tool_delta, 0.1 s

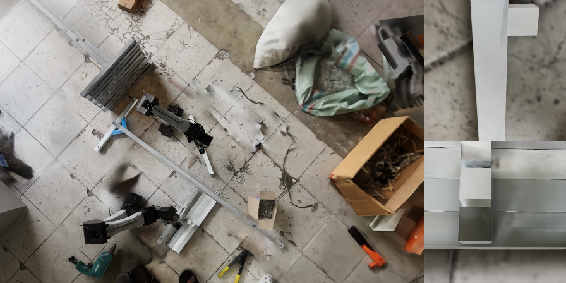R -225 1333 -383, 49 78 -39, -59 -3 -81, 17. L -109 1291 107, -2 100 1, -94 -1 -34, 62. Camera 1392, -1 100 5, 100 1 0

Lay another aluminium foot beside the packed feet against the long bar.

R503498497503502501483 L503499499502502499501
